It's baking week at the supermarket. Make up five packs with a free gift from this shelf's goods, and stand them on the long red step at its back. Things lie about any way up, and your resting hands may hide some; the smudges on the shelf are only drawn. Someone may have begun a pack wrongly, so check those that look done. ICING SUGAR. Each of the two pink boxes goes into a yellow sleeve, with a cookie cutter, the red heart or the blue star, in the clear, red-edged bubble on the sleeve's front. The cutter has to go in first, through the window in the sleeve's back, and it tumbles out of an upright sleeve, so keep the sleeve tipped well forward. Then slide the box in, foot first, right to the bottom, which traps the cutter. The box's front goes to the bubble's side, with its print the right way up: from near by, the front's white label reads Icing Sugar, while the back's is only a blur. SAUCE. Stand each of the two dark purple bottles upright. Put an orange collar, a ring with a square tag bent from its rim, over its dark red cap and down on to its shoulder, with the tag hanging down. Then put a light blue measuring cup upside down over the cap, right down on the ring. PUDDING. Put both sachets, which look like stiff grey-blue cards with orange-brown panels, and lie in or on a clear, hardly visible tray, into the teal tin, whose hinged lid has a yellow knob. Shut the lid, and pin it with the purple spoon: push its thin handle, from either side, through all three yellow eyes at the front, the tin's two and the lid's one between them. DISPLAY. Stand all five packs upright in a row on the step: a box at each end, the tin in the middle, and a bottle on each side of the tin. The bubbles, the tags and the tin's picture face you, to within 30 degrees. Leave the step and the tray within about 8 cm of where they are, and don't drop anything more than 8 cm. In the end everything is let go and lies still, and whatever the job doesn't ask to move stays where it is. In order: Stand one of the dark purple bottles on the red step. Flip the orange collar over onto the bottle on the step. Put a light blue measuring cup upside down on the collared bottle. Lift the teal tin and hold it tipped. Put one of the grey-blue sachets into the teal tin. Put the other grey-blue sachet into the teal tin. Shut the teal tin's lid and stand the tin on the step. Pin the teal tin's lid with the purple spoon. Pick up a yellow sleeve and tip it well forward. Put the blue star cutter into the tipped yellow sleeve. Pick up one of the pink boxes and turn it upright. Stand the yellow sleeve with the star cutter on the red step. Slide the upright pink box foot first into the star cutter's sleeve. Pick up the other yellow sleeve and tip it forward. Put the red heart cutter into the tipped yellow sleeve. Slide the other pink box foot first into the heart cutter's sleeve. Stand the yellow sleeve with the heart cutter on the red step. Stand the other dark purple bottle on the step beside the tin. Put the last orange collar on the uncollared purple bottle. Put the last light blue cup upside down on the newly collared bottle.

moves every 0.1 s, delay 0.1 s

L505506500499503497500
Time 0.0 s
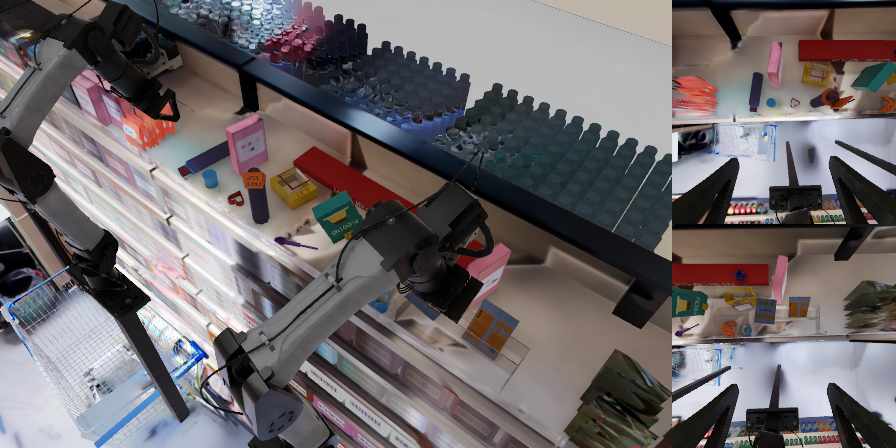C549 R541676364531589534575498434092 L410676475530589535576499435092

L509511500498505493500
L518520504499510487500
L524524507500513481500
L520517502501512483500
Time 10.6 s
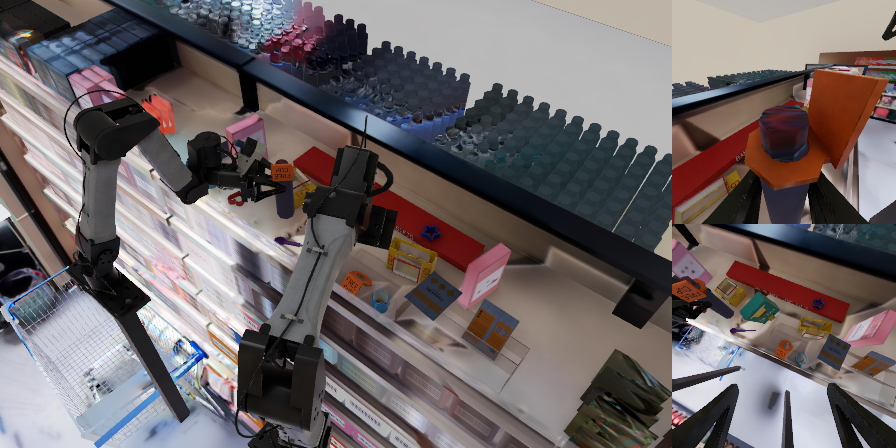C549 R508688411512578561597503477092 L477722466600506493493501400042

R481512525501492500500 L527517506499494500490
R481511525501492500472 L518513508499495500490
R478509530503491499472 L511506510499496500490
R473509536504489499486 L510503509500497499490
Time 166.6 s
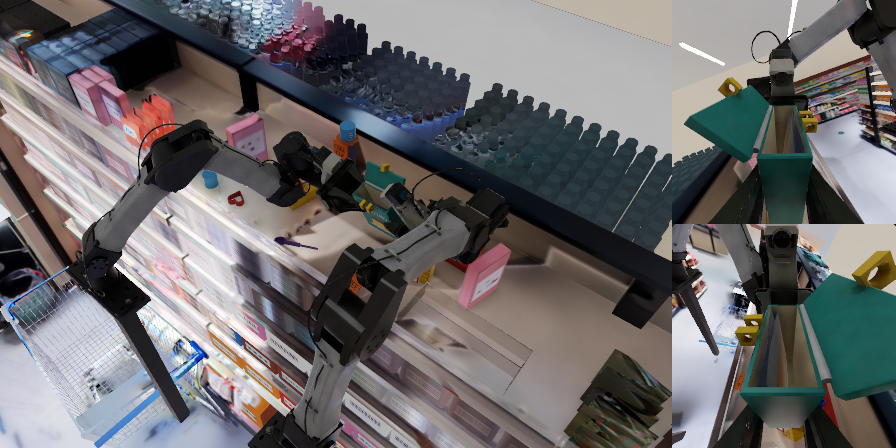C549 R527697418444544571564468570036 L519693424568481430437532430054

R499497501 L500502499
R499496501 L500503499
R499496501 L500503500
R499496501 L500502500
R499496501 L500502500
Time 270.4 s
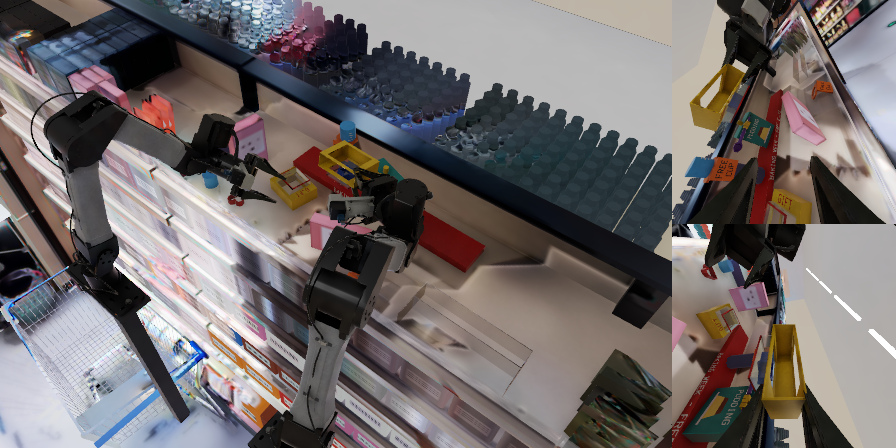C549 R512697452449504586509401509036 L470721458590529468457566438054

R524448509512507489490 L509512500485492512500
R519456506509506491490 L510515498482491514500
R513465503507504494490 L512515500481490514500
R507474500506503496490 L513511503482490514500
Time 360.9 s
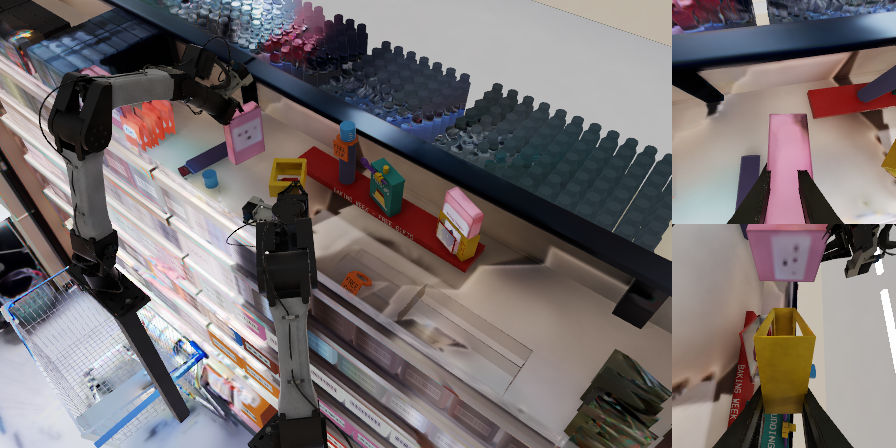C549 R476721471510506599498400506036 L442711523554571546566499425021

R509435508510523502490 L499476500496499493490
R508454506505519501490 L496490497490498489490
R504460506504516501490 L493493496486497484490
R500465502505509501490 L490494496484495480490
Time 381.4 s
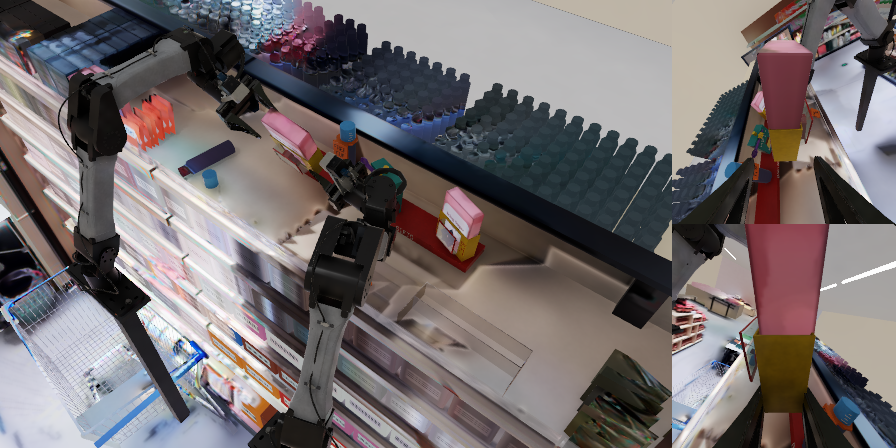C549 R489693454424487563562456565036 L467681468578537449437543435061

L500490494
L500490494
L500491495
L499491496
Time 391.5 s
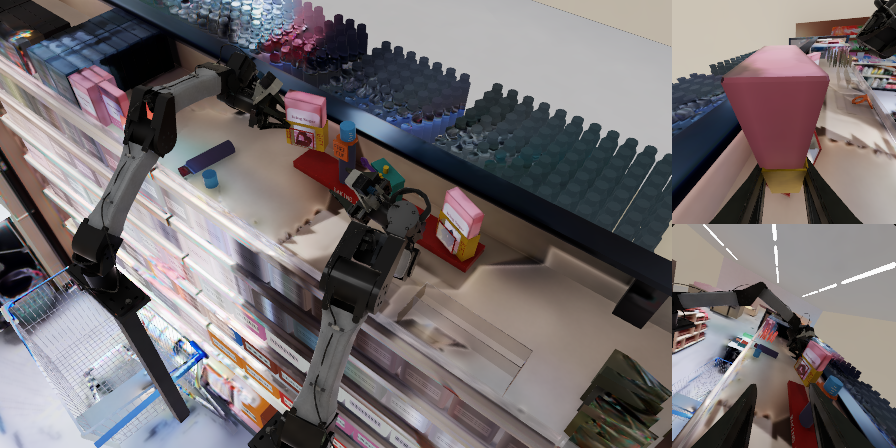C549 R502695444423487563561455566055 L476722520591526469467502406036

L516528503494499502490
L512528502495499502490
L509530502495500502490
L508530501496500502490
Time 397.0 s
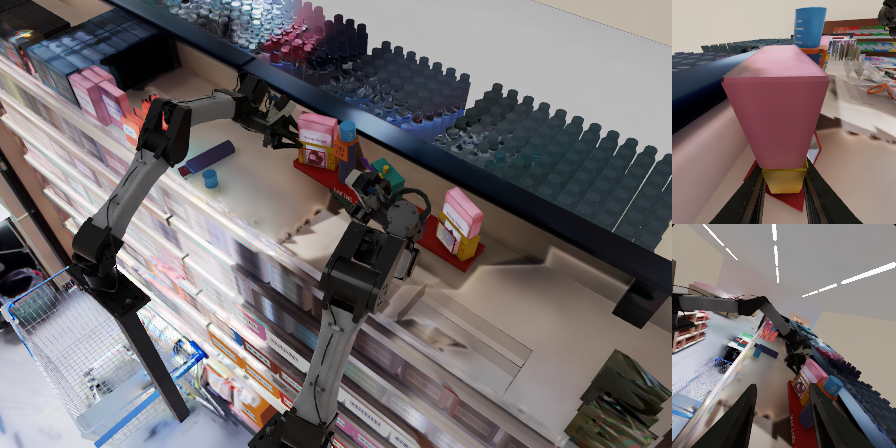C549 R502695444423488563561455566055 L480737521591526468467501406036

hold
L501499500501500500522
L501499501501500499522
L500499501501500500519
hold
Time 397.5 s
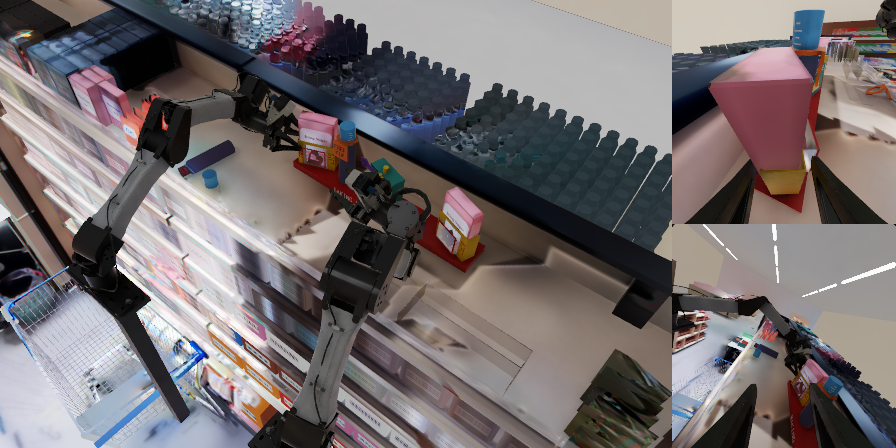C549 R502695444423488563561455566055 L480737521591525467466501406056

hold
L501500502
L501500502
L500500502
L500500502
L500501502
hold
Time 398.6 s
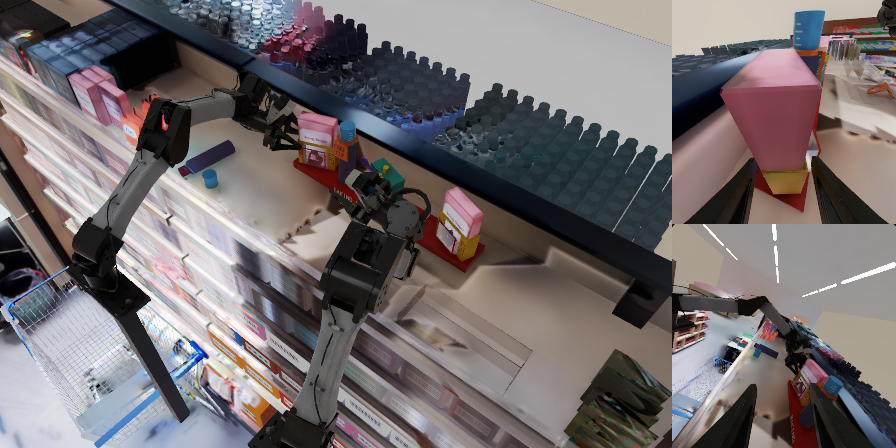C549 R502695444423488563561455566055 L480737522591526468467503406056

hold
L498498502501500499500
L496494503503500498500
L488487506504501498500
L480479510505501497500
L472474516506499498500
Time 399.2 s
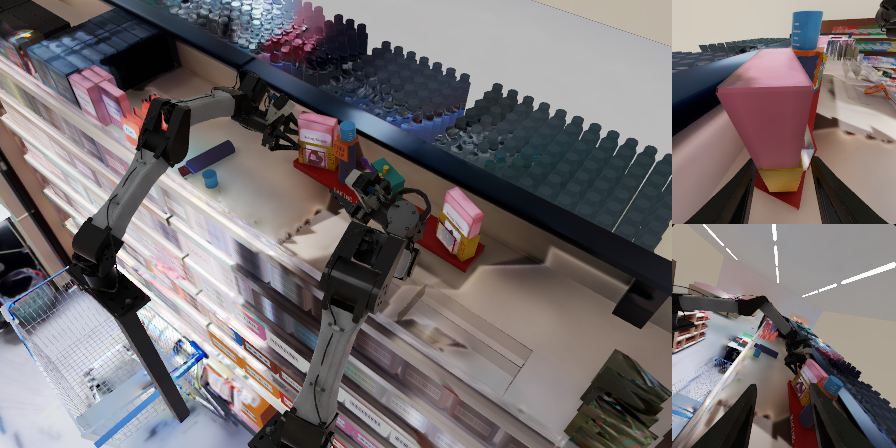C549 R502695444423488563561455566055 L477733522591527468466502406056

L467476517504498499500
L469489515500495505500
L474500515499492511500
L474509514497488516500
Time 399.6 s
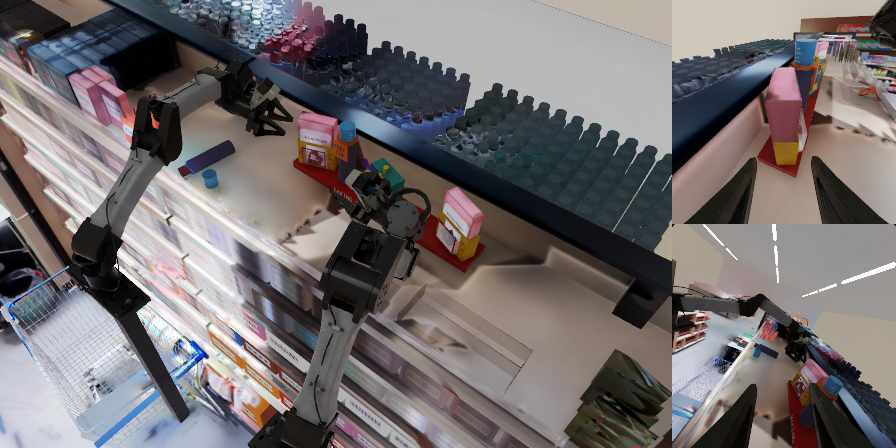C549 R502695444423488563561455566055 L468729527591531472471499404056

L473507514497485519500
L467500513496481521500
L464489513498479520500
L461483512499478519500
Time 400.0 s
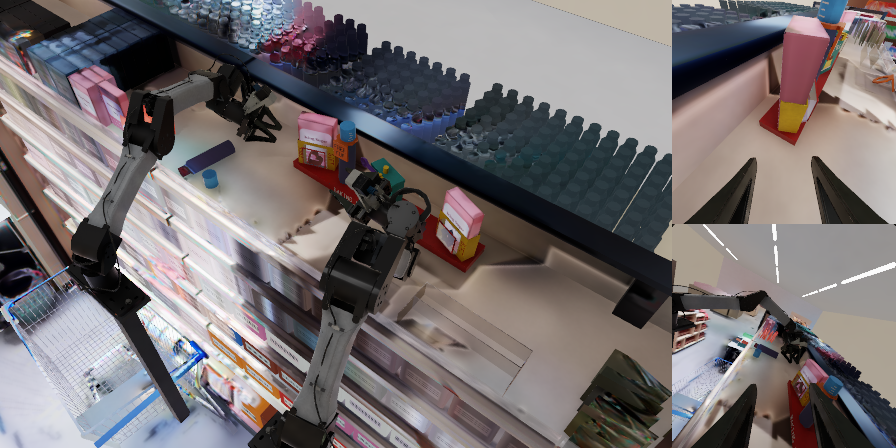C549 R502695444423488563561455566055 L459737530586549483486490401056

L460485509498478519500
L458492506497477519500
L456496504497476518500
L454496501497476517500
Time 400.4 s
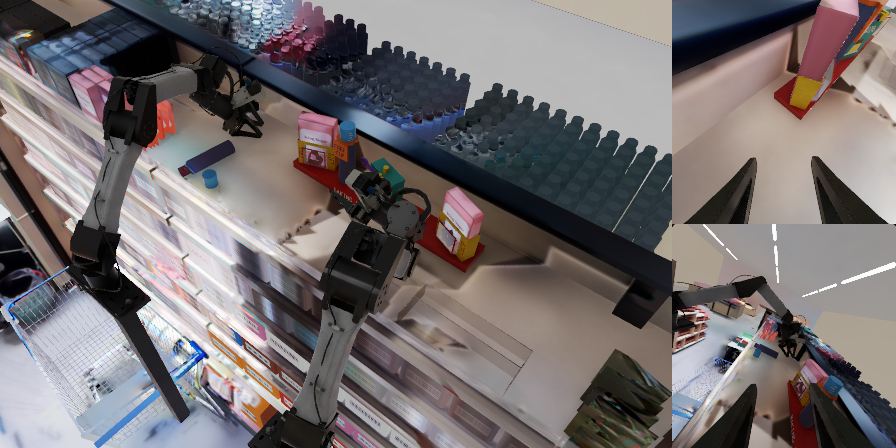C549 R502695444423488563561455566055 L446737531575566500512487402056

L452494500498475517500
L451493498499475516510
L450493495500474515510
L449495492500474514505
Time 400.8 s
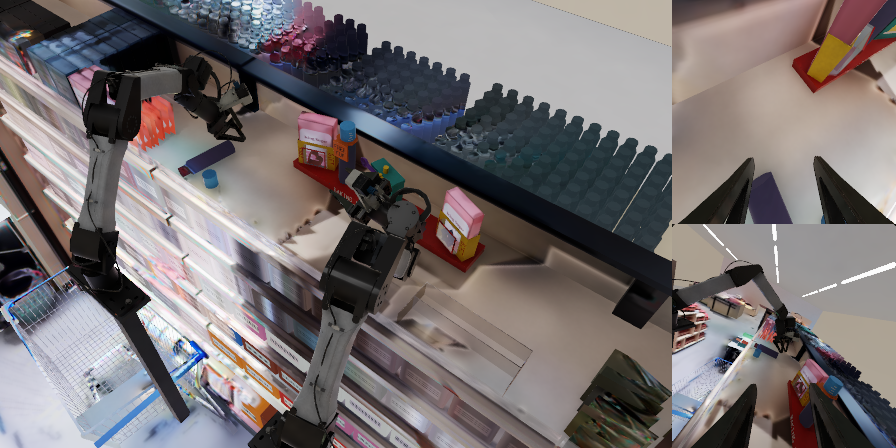C549 R502695444423488563561455566055 L432738530561578514535489407066

L449496490500473514500
L462494493501480510500
L465494492501481509500
L467495491502482508500
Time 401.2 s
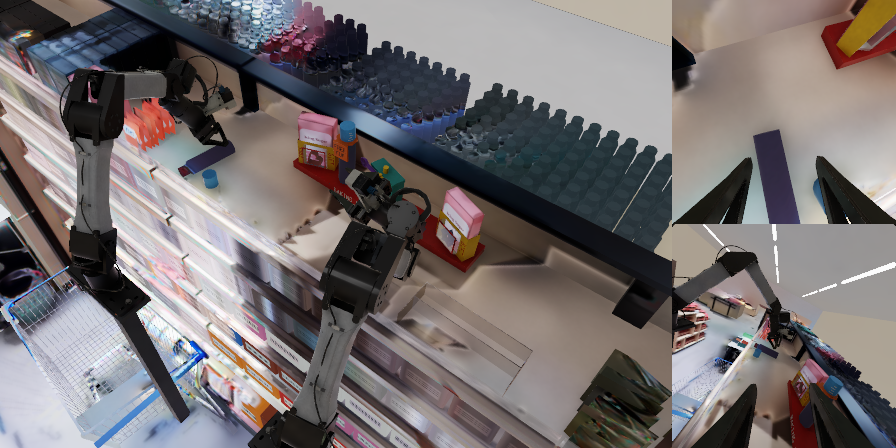C549 R502695444423488563561455566055 L422739527550584523551494414066

L467495489502483507500
L475492493502486505500
L484497497502489503500
L491502499502492502500
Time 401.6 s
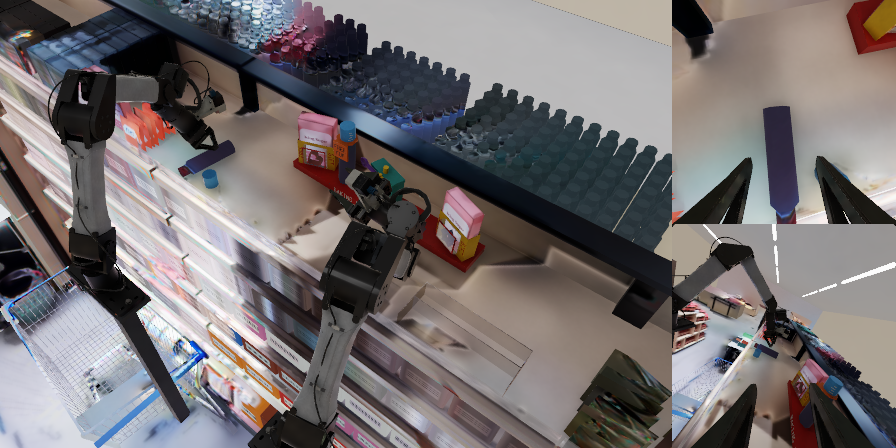C549 R502695444423488563561455566055 L415740525541586530562498421066

L493505497502493502500
L494503496501494502500
L497503496501496501500
L499502499501497500500
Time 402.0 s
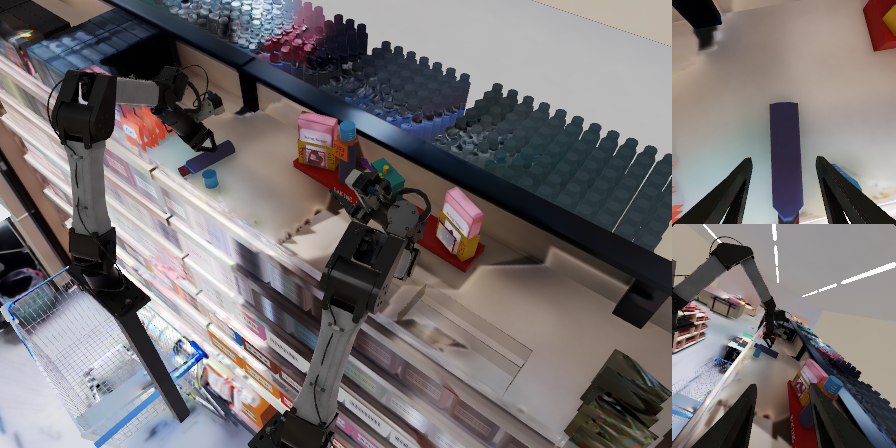C549 R502695444423488563561455566055 L414742526538587532564500423066

L500504499
L501506499
L502509499
L502509498
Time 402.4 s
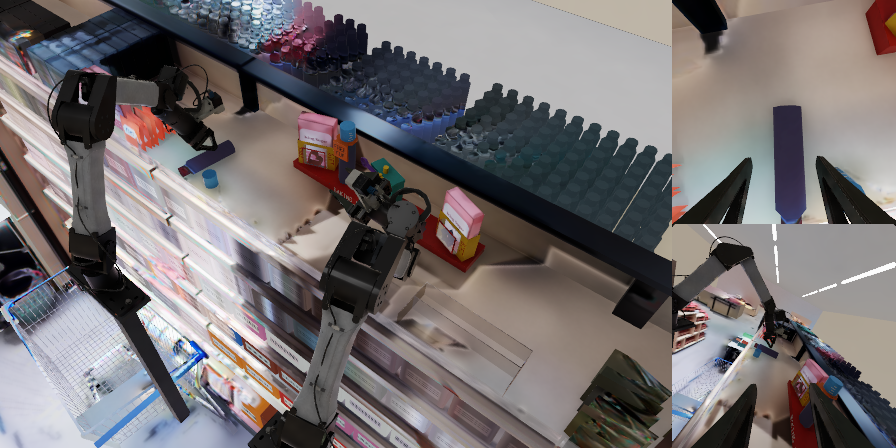C549 R502695444423488563561455566055 L414742527539586534565501424066

L502509497
L501506497
L501504497
L501504498
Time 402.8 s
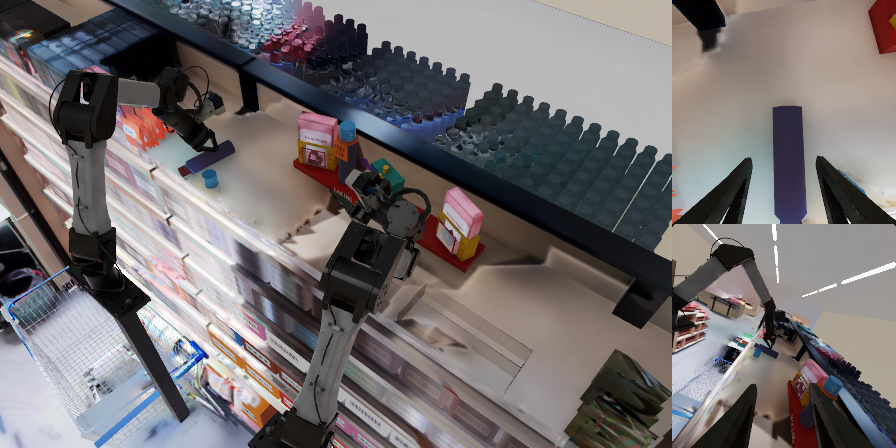C549 R502695444423488563561455566055 L415743527538586533565500424066

L501505497
L500505497
L499505496
L499504496
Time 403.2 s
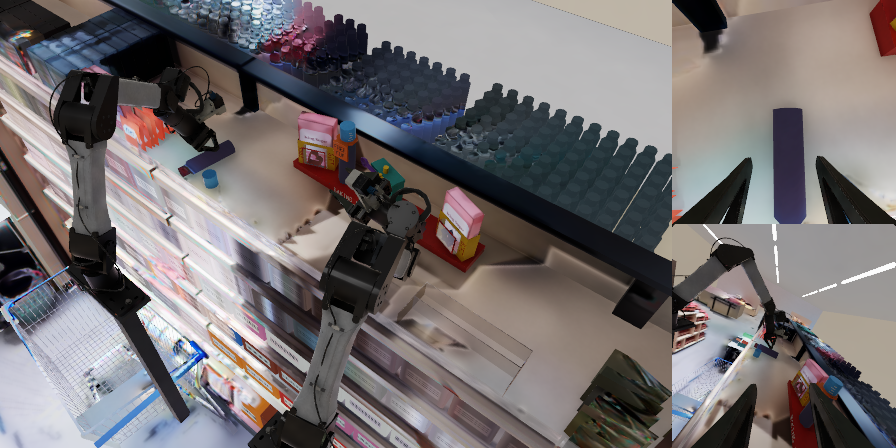C549 R502695444423488563561456566055 L415743527538586534566501425066

L499503497
L500501498
hold
hold
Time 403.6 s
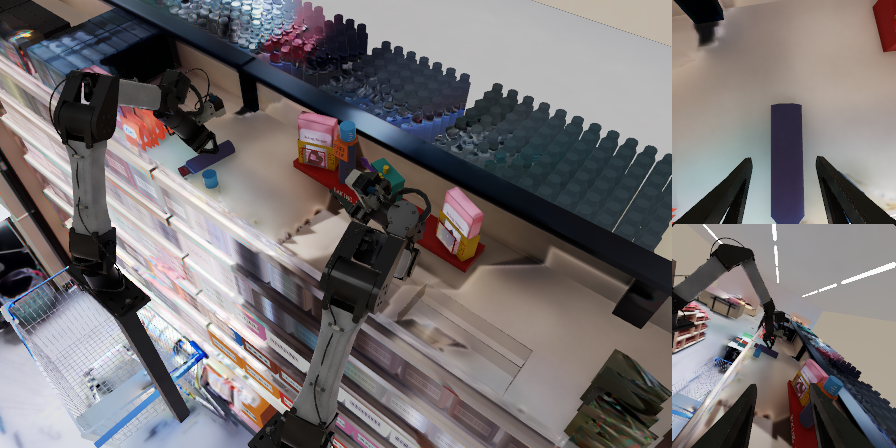C549 R502695444423488563561456566055 L415744526538586533566500425066

hold
L500500500
L500502500
L504508502
L508513504
L509519505
L509521506
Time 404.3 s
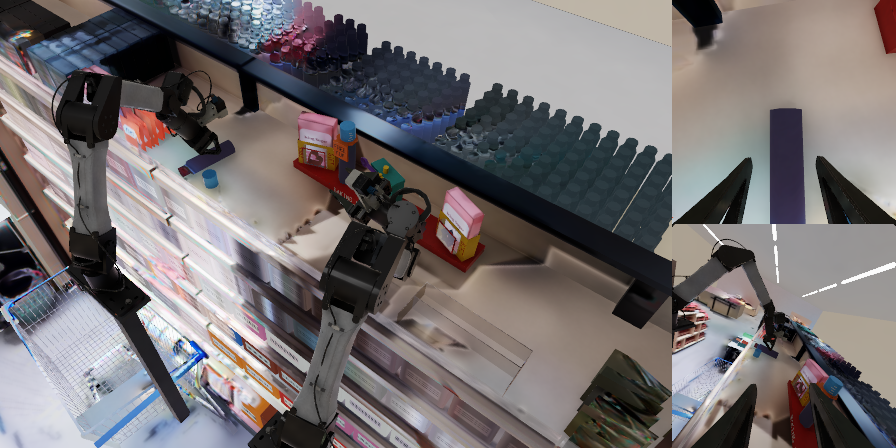C549 R502695444423488563561456566055 L417749527538586533566500425066

L507517509
L507513510
L506506511
L506501513503499499500
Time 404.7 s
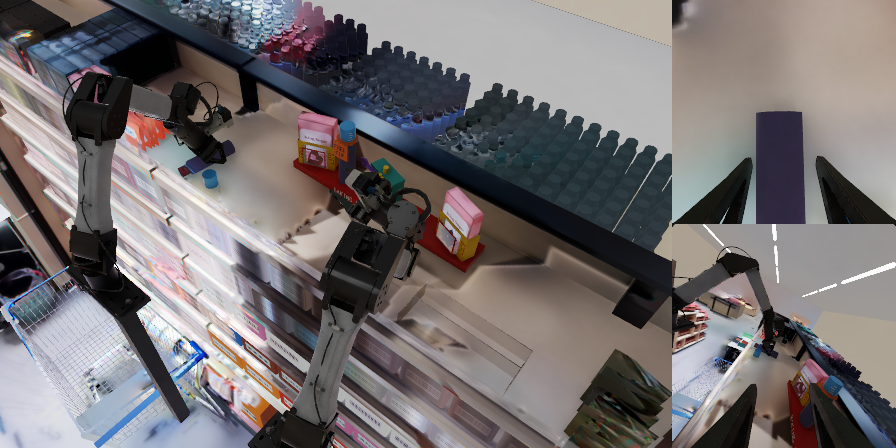C549 R502695444423488563561456566055 L418755527537588531566499425066

L506498515504499499500
L505495514504500499500
L504494512503500499500
L504492511503500499500
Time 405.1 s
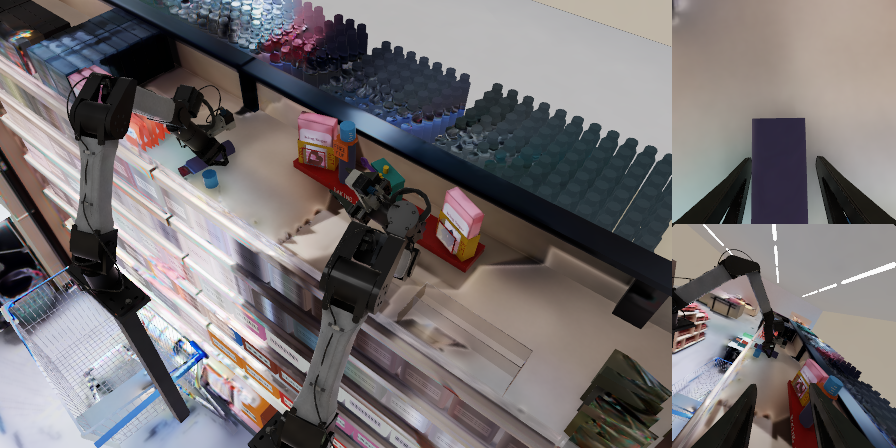C549 R502695444423488563561456566055 L419757528537587532566499425066

L503492511503500499500
L503492511503500499500
L503492511503500499500
L503494508
L501497504
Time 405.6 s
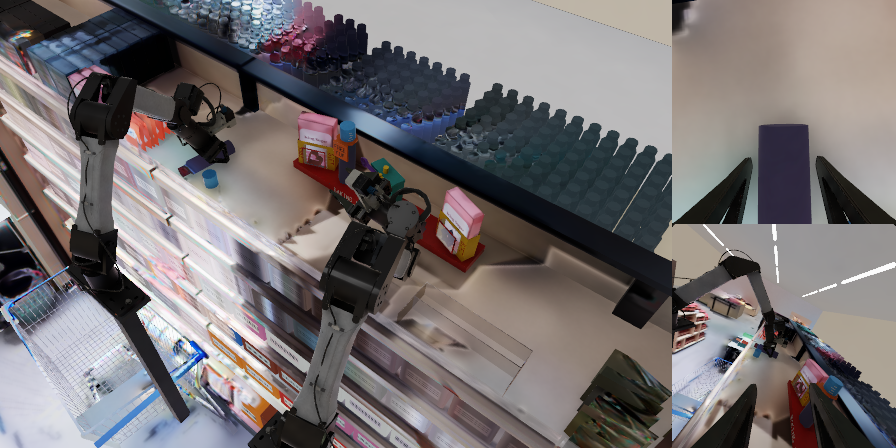C549 R502695444423488563561456566055 L420755530538586534566501425066

hold
hold
L500500501500500500460
L500500501500500500460
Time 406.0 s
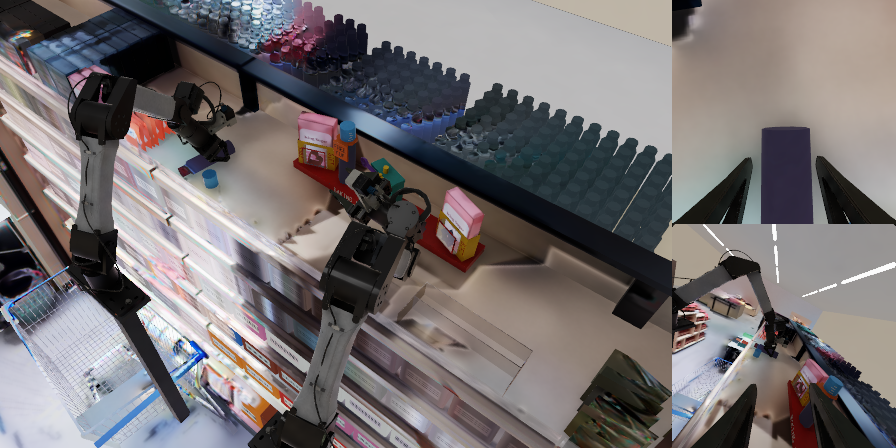C549 R502695444423488563561456566055 L420755531538586534566501425043

L500500500500500500460
L500500500500500500461
L500500500500500500461
L500500500500500500461
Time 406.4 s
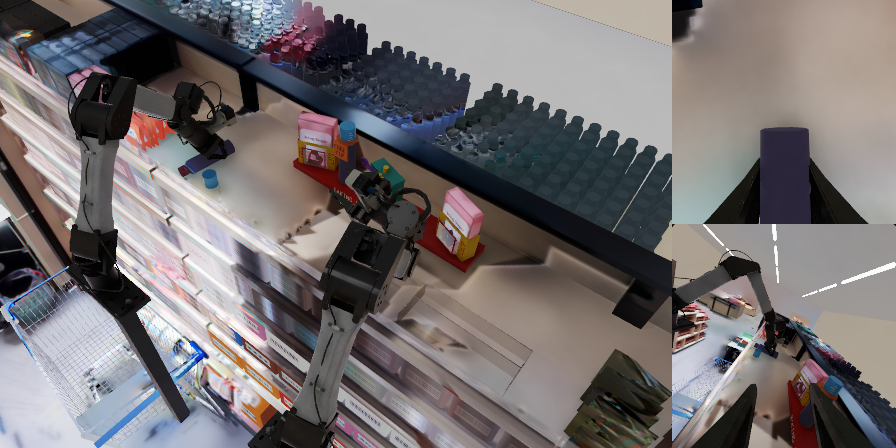C549 R502695444423488563561456566055 L420755531538586534566501425040

L500494500
L500488499
L500488500
L500488501
L501488501
L500488502
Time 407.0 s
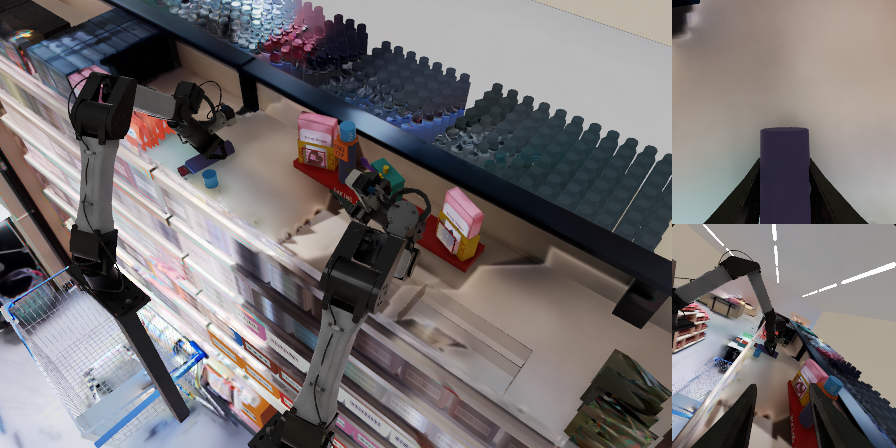C549 R502695444423488563561456566055 L420755530537587533566500425040

L500488502
L501488502
L501489502
L501489502
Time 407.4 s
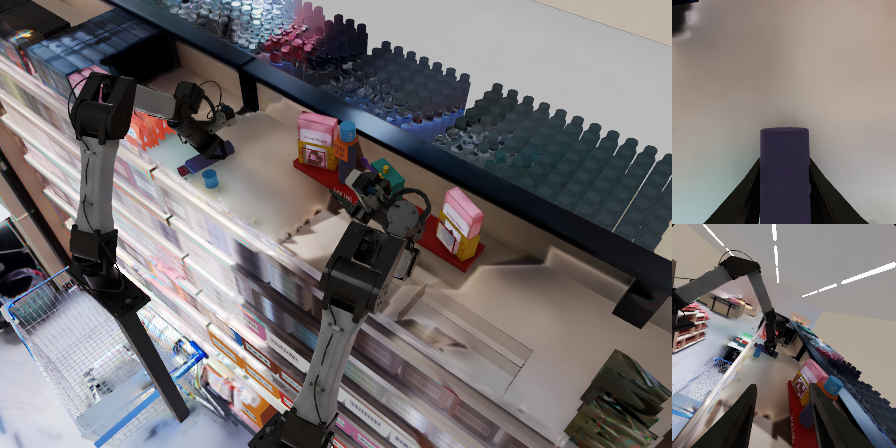C549 R502695444423488563561456566055 L420755530537587532566500425040

L501489502
L501489502
L501490503
L501491503
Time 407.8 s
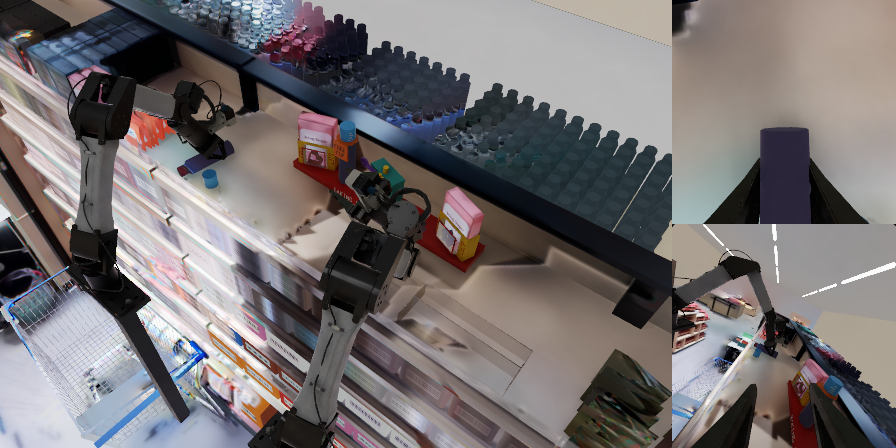C549 R502695444423488563561456566055 L420754530537587533566500425040

L501493502
L501497501
L500499501
hold
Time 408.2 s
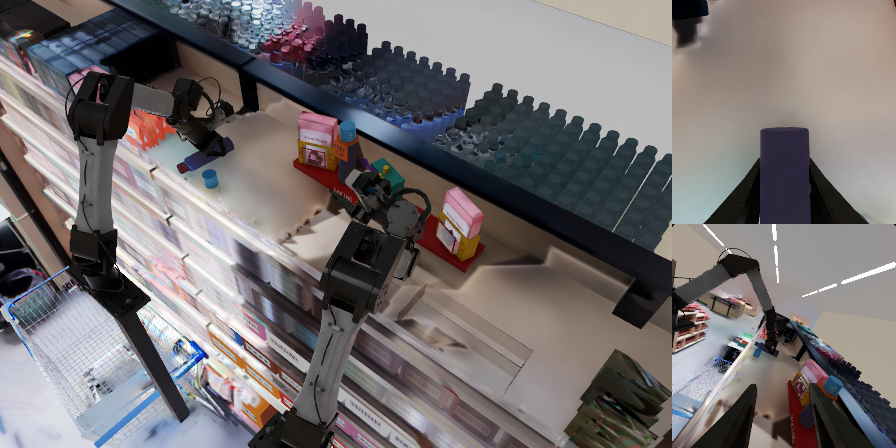C549 R502695444423488563561456566055 L420752530538586534566500425040

hold
R498499501503503499500 L500495501
R496498502505506497500 L500490502501500499490
R491501502506512496500 L501475503
R486497501508518494500 L501461504
R484492501510518492500 L501458506504500499490
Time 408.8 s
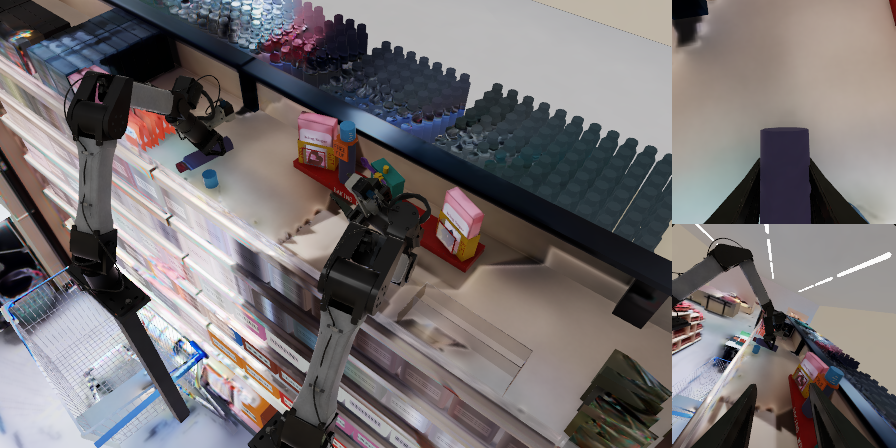C549 R501700444430489570567459562055 L419748529537587532566499425040

R482493503510521491500 L502454507504499498490
R483499503508524493500 L501456503
R487501503506520494500 L501469502
R488501504505521495500 L509475493497497498490
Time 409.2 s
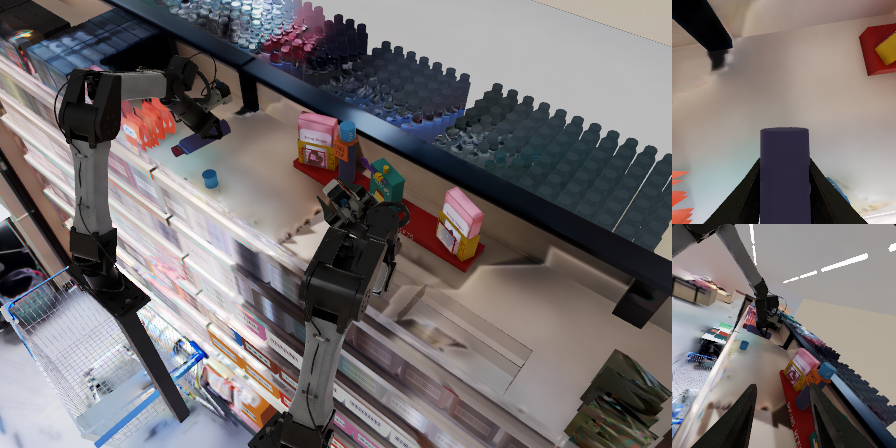C549 R494701443443490581575452547055 L420734531538586535567501425040

R489501503504523495500 L517479482491494497490
R489500501504520496500 L518484480491494497490
R489498501504519495500 L524483480491493496490
R492498500504520495500 L524485477489492496490
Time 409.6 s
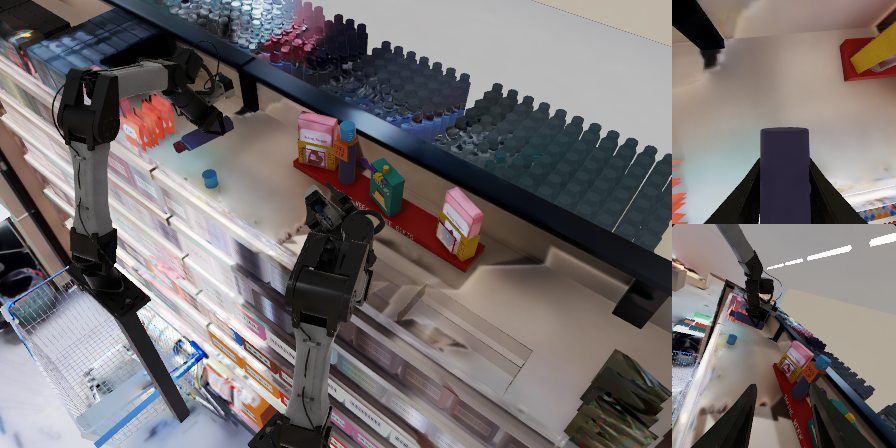C549 R490705444460492591581450531055 L426728523538589526570491429040

R489498499505520495500 L527487471486491496490
R493495499505515496500 L521490480490493496490
R494497499504516496500 L522490480490492496490
R493497498504517496500 L524491476487492495490
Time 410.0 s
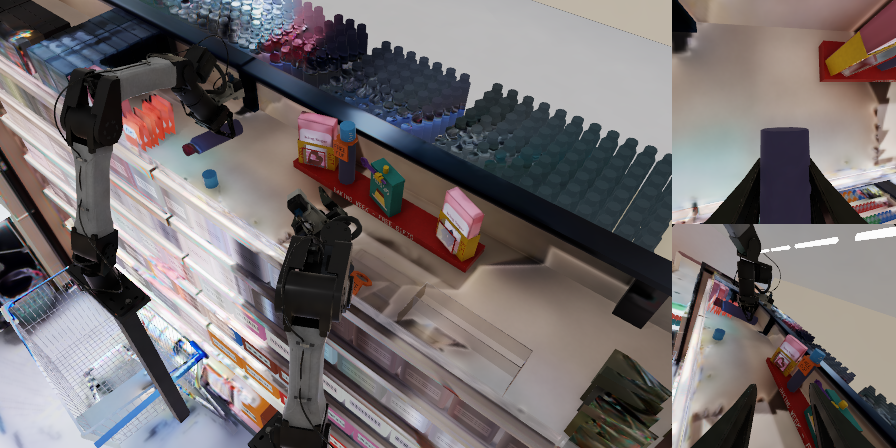C549 R486707444474492596583447518055 L433725514537591518574482436040

R486498496504518496500 L529490470484491495490
R491496497504514496500 L525491478489494495490
R494495499504513497512 L527492479488493494490
R493495500504513497512 L527494475485493495490
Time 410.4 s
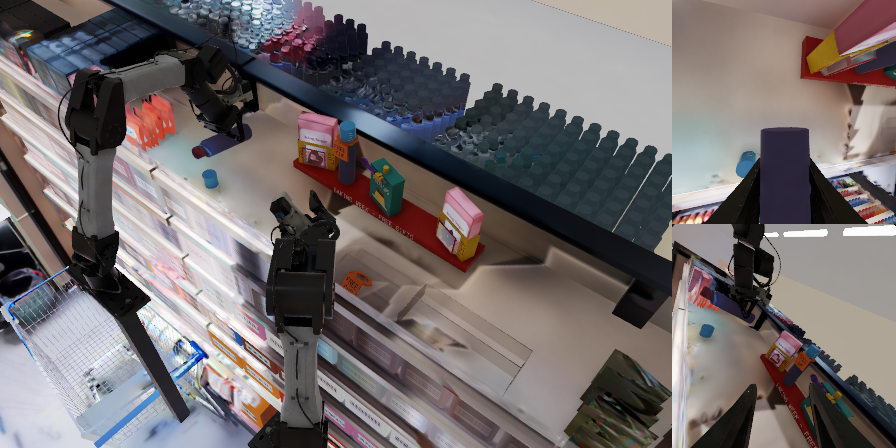C549 R483707444485490598583444507061 L440723507538592511577475441040

R485499500503512497506 L531494470483492495490
R489502500501509497500 L527498478487494495490
R495503507500506498500 L527502476485494496490
R497503514500503499500 L527504473482493497490
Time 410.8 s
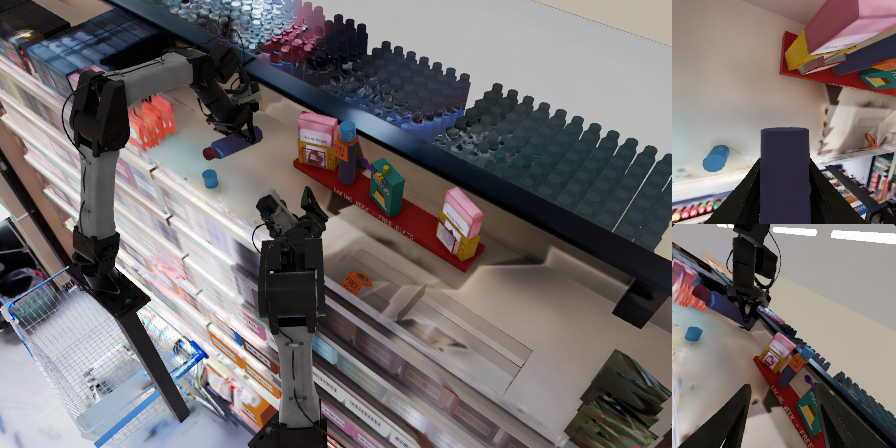C549 R480706445494488599582443498067 L448718499541591503580465450040

R493501520500500499500 L532504471480492496490
R491501516 L539508468478492496490
R491500510 L539513466475491497490
R491502506 L538517467474491498490
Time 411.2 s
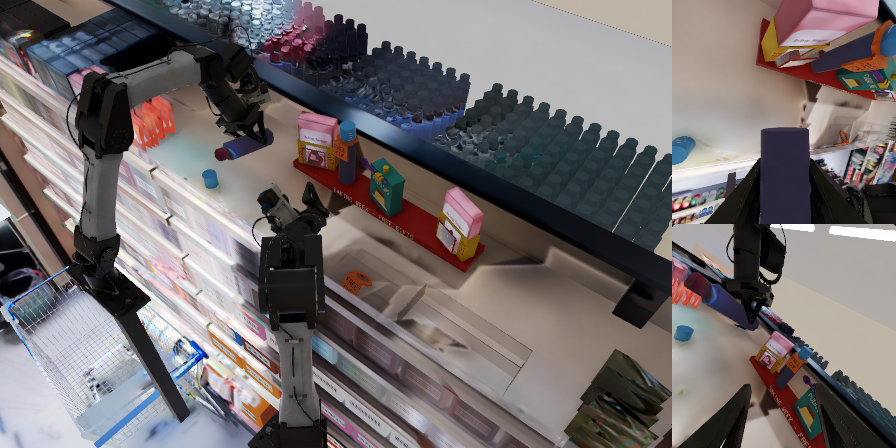C549 R480706448495488599582443497067 L459714490546589493580455461040

R492503506 L537517468474491499490
R492503505 L538516468475491499490
R492502505 L538515468475491499490
R492501504 L538516469475492499490
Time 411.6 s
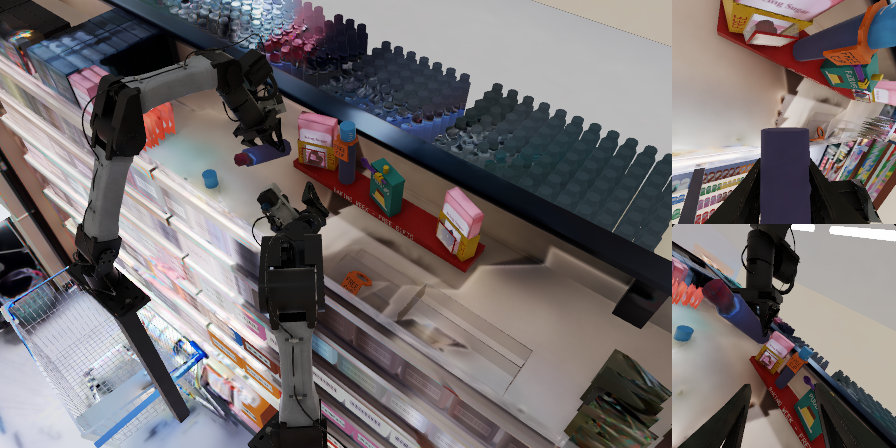C549 R479706448494488599582443498067 L471714481549585482581448475040

R492501504 L535516472476492499490
R493501503 L530518476478493500490
R496501502 L526517480480494500490
L521516485484495500490
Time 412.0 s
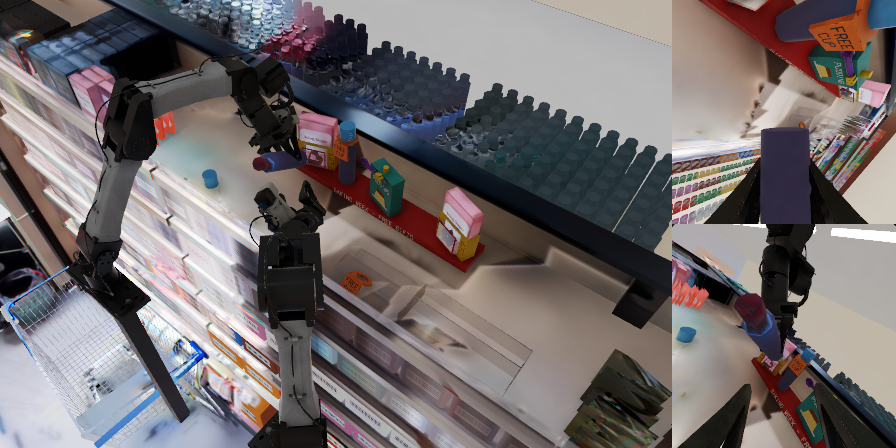C549 R478706449493488599581442498067 L479714474552581473582444488040

L518516488486497500490
L517517489488498500490
L516518490489499500490
L515519490489500500490
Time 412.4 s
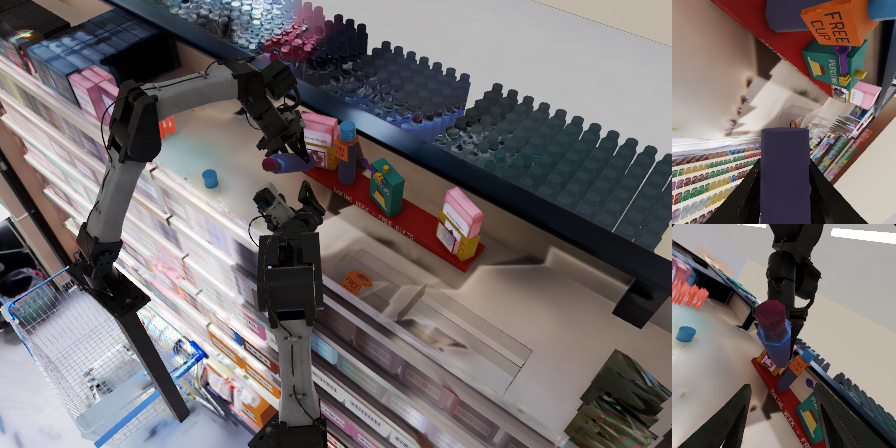C549 R478706449493488599581442498067 L483714472553579471581442492040

L514519491489500501490
L514518492490500500490
L514518491490500500490
L511518492491500500490
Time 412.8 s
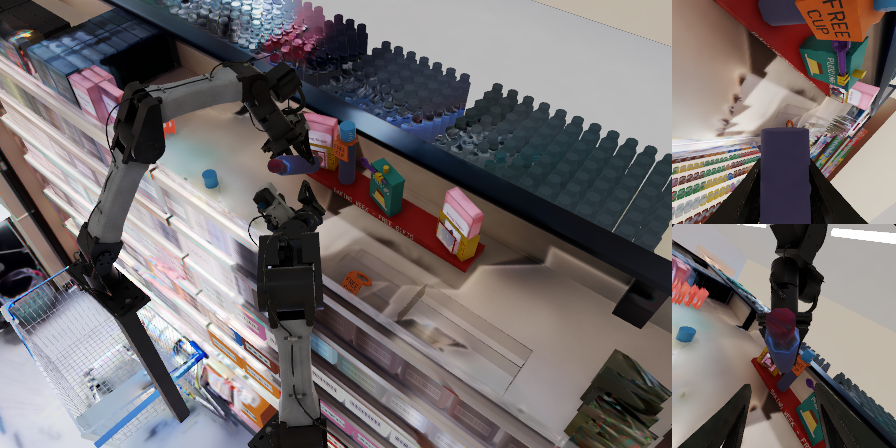C549 R478706449493488599581442498067 L485714471554578470581442494040

L509518493491501501490
L506518494492501501490
L505519494492501502490
L504519494492501502490
